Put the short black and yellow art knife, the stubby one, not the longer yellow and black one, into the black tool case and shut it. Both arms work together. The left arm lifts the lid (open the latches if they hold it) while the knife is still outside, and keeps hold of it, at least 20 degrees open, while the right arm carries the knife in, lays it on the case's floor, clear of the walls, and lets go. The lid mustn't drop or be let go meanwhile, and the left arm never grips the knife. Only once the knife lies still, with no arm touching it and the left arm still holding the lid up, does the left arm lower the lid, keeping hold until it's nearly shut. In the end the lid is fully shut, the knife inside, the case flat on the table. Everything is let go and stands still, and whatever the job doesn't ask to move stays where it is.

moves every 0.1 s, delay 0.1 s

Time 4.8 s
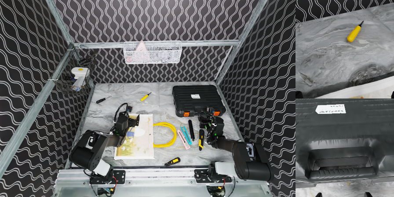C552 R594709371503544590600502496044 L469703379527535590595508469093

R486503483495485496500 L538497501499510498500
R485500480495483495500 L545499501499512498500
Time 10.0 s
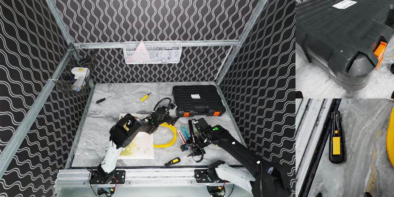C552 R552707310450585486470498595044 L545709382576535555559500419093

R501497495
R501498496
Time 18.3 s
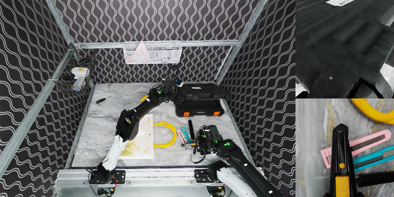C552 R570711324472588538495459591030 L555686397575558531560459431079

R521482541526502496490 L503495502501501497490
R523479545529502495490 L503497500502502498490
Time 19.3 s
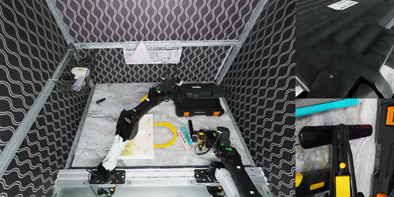C552 R589714342490570571502429570030 L555684398577556532560457432079

R521463544531500493490 L503499498
R523463543531501493490 L503500497
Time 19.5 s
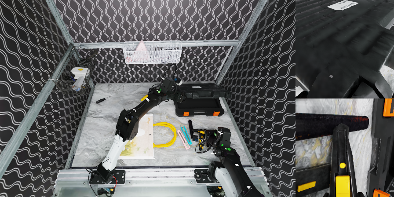C552 R592714345493565576502424565030 L555684398577555532560457432079

R516462536527500493490 L503500497
R514458535527499493490 L503500497
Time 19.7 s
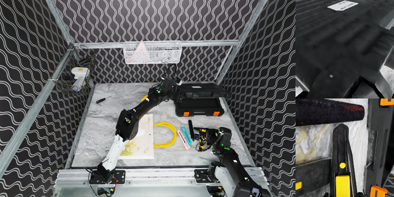C552 R595716348496561579503421561030 L555684399577555532559457432079

R513458533526499493490 L503500496
R515461530524500493490 L502500497
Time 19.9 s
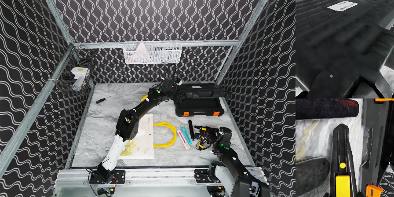C552 R597714351497556583503417556030 L555684399577555532559457432079

R513464527522500493490 L502500497
R512464525521500493490 L501500498
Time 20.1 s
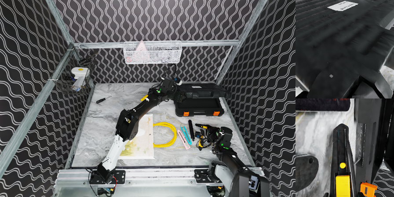C552 R598714353498553585503415553030 L555684399577555532559457432079

R512462524521500493490 L501500498
R512462523521500493490
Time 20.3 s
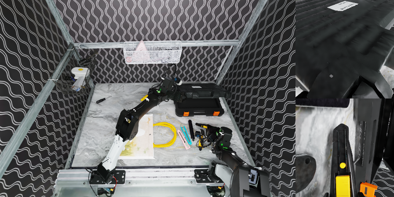C552 R599714355499551586502414551030 L555684399577555532559457432079

R512464522520500494490
R510466520518500494490
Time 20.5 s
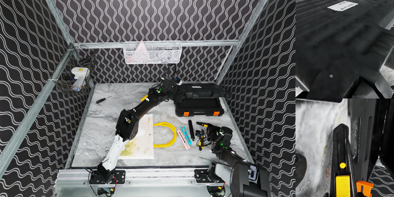C552 R601714356501548588502412548030 L555684399577555532559457432079

R508466518517499494490
R506465516516499494490
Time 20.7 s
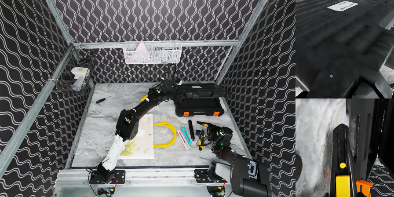C552 R601713357501546589502411546030 L555684399577555532559457432079

R505468514515499495490
R505471512513499495490
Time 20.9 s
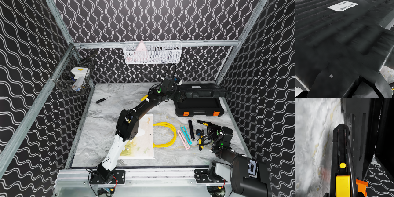C552 R602712358502544590501410544030 L555684399577555532559457432079

R505472512512499496490
R504474511511499496490
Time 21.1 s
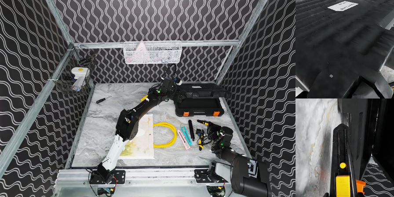C552 R602711358502542591501409542030 L555684399577555532559457432079

R503478509509499497490
R502481508508499497490
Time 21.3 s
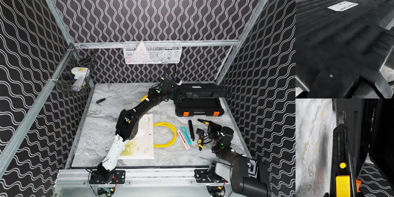C552 R602709359502539592500408539030 L555684399577555532559457432079

R502485506506500498490
R502489505504500498490
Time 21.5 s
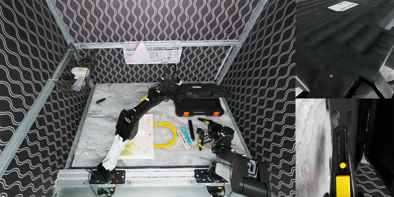C552 R602707360502536593498407536030 L555684399577555532559457432079

R502493504
R501497502
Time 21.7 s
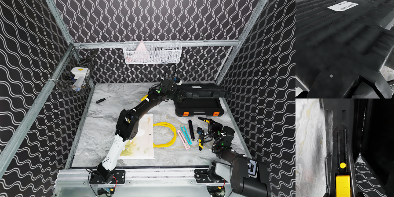C552 R603706361502534594497406534030 L555684399577555532559457432079

hold
R500503499
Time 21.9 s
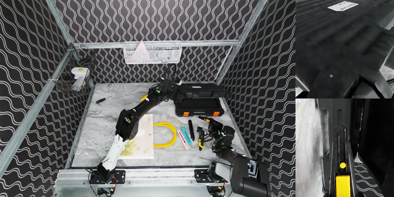C552 R603705361502533594497406533030 L555684399577555532559457432079

R500503499
R500503499
R500503499
R500503499
R500503499
R500503499
R500503499
R500502499
R500503513
R500503526
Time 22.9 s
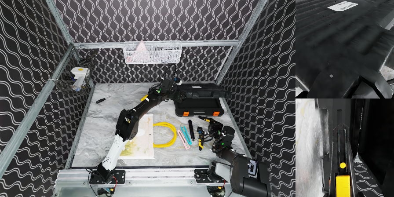C552 R603705361502533594497406533030 L555684399577555532559457432079

R502499540
R502491548503500500490
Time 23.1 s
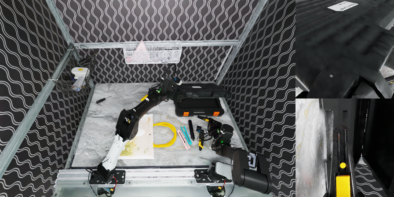C552 R603708365501538593497407538030 L555684399577555532559457432079

R503483550507501499490
R503485536506501500490
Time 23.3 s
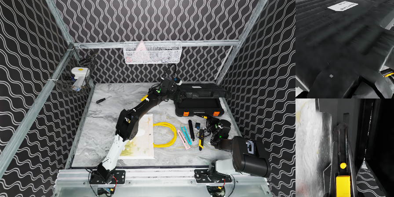C552 R603709372501538592497408538030 L555684399577555532559457431079

R501491533504501501490
R501495534503501501490
